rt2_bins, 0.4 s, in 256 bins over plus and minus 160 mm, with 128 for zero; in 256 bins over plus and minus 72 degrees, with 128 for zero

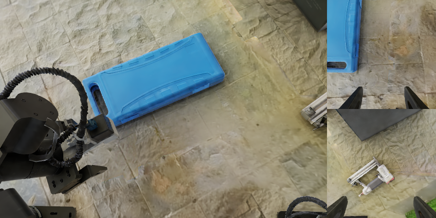R 277 -482 322, 48 -2 -87, -3 -100 1, 94. L 119 148 154, 24 -51 -83, -90 -43 1, 59. Camera -1 -2 716, 35 4 -94, 2 -100 -4

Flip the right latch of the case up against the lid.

1 128 128 128 128 128 128 0 128 128 128 128 128 128 93
